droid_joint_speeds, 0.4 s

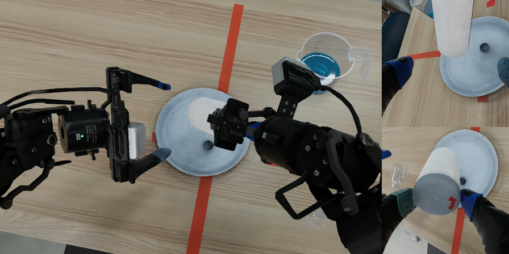R joints 9 32 -37 104 66 -28 -42, 281 -31 147, 45 51 -73, 9 -84 -53, 50. L joints -11 -38 40 71 26 -18 -35, 286 71 112, 43 -81 -40, -79 -12 -61, 92. Camera 57 -6 656, 38 6 -92, 15 -99 0

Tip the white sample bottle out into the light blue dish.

[-0.08, -0.02, 0.02, 0.01, 0.01, 0.05, 0.09, 0.73, -0.01, 0.00, 0.01, -0.01, 0.00, -0.02, -0.01, 0.00]
